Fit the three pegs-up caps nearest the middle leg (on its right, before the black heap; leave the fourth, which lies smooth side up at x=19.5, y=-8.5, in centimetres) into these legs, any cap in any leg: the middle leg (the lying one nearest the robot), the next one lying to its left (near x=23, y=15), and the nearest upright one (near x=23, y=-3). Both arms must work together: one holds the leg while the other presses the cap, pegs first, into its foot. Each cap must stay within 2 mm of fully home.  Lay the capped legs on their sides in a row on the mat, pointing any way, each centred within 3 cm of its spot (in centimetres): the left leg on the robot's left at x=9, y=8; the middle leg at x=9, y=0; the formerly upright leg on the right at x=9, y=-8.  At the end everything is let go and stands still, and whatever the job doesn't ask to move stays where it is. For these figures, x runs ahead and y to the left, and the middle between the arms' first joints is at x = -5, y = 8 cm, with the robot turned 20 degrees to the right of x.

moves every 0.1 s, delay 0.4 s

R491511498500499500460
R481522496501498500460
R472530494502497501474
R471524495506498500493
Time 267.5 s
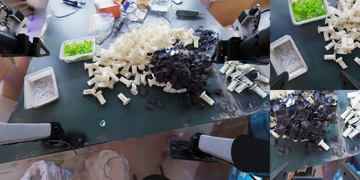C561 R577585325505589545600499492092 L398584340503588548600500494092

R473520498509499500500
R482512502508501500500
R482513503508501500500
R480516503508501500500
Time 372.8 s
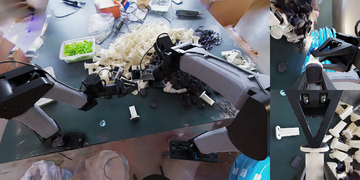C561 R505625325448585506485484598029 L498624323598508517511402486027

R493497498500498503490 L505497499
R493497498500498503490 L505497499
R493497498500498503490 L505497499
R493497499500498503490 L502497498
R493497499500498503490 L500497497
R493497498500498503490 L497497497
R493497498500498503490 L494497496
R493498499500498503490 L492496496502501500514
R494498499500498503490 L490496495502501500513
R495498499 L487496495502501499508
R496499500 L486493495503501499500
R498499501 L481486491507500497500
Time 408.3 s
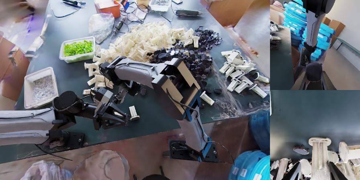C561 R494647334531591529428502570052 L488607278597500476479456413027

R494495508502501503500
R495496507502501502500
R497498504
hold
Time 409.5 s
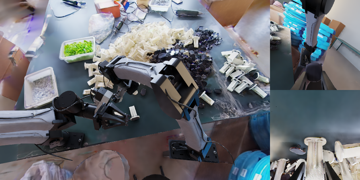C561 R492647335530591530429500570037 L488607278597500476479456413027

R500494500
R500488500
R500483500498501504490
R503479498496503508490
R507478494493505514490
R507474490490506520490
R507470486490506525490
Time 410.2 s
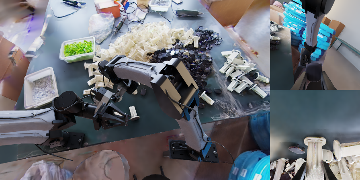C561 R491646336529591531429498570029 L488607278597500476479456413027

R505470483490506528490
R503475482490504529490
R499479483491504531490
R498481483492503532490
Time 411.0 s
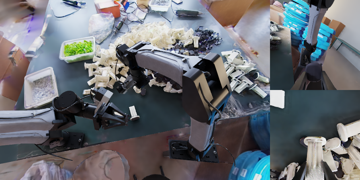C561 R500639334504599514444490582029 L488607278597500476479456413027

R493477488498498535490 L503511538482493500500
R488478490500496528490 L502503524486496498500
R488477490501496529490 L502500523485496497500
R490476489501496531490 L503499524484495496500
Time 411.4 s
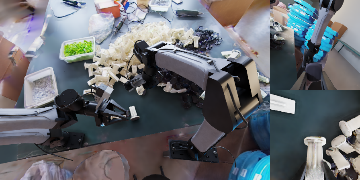C561 R506637330481598507455485588029 L489609284598501482484451414027

R495476486500497534490 L504503529480493497500
R498473488501498535490 L505503530478492498500
R495471488502496537490 L507497529479491497500
R494469486503495537490 L509495530479489496500
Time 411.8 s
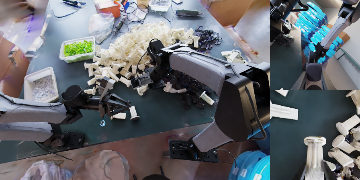C561 R507636328464593504462481591029 L489613293600500490492439421027

R494467486503495538490 L511495530479487497500
R494466485504495538490 L512498530478486498500
R494464485504494535490 L513498527479486498500
R495463485505494533490 L514502525480486500500
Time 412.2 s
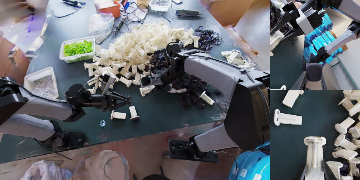C561 R512634325440580502474479594029 L489617301600500498499421438027

R493467486506494526490 L512505518485490501500
R493470482503495521490 L512507514488493502500
R493473481501495518490 L512508513490494502500
R495473482500496516490 L513508511491495503500
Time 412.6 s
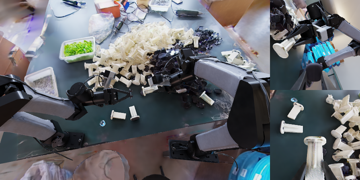C561 R515631323422562501482475595029 L491615308599498511503411455027

R496475484500497515490 L512509509493496503500
R494474485501497513490 L512509507494497503500
R493473487501497512490 L512508507495498503500
R492472488501498512490 L513508506495499503500
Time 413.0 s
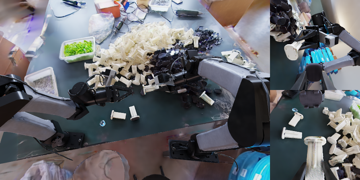C561 R515627322415552501483470594029 L492615311598498518505407464027

R493471490502498511490 L512507506496499503500
R493472492503499511490 L511508505497499503500
R493472493504499510490 L510509504497499503500
R494473494504499510490 L509508503497499503500
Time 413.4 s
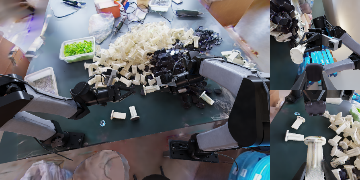C561 R515625320413549499483471594029 L493615312598499519506406467027

R494474494504499510490 L509507503497499502500
R494475494504499510490 L508507503498499502500
R494475494504499510490 L508506504
R494478495503499509490 L506505503
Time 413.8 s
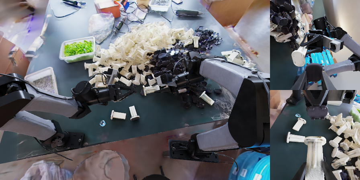C561 R515624319412548498483472595029 L494615313598500520506405468027

R496485496502499507490 L504503502
R497491498500499505490 L502503501
R498495500500499503490 L501502500
R499497501
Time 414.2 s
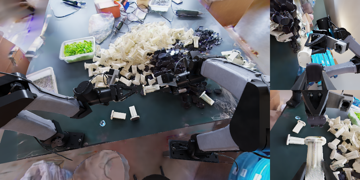C561 R514621318411545499483470594029 L496616313598501520507405470027

hold
R500502500
R500503500
R500503501
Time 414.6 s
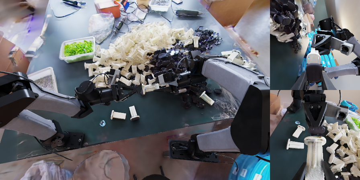C561 R514618318409541498484468593029 L497617314598502521508405470027

R500503501
R500503501
R500503501
R500503501
R501503501
R501503501
R500502500
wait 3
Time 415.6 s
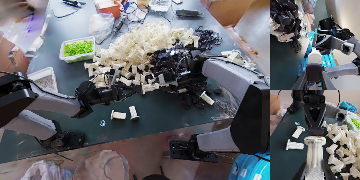C561 R513617318408540498484468593029 L497617314598502521508405471027

L502500500500501500500
L505501499499502500500
L508501500
L509503499
L508503499
L508504500498502501500
L508504501
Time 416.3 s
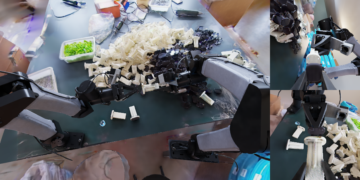C561 R513618318408540498484468593029 L497616314598501521508405470027

L508504501498502501500
L508504500
L509502500
L509500500500502499500
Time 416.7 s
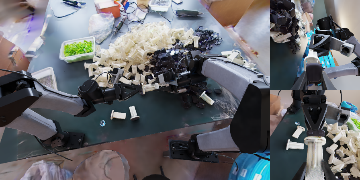C561 R513618318408540498484468593029 L500616314598501519507405470027

L509499501
L510498500
R498498499 L511496500
R498498499 L511495500
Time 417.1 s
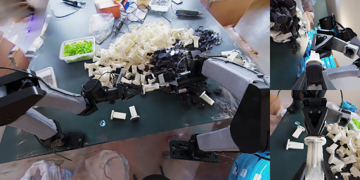C561 R514618318408540498484468594029 L503617315598502518508404471027

R498497499 L511495500
R497497499 L510495499
R496497498 L509494499
R495496497 L508493498
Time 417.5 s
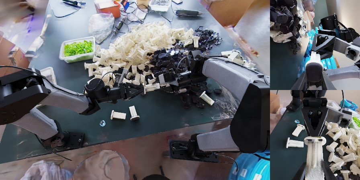C561 R515618318409542499485469594029 L505618315598503518508404472027

R495496497501499503490 L508493498
R495496497501499503490 L508493498
R495496498501499503490 L508493498
R495496497501499503490 L507493498
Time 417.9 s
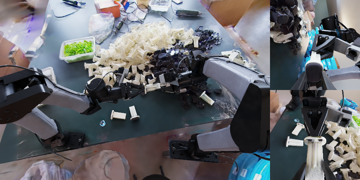C561 R515619319409542500485469594029 L505619316598503518508404472027

R495496497500499503490 L507493498
R495496497500499503490 L504493497
R495496497501499503490 L501493497
R495496497501499503490 L499493496
R495496497500499503490 L496493496
R495496497500499503490 L494494495501501498514
R495496497500499503490 L492494495501501498513
R495496498 L489493495501501498508
R498497499 L486493494
R504507494499502501490 L481494494
R507518488497503499490 L478494493
R506530485495504498490 L477494494
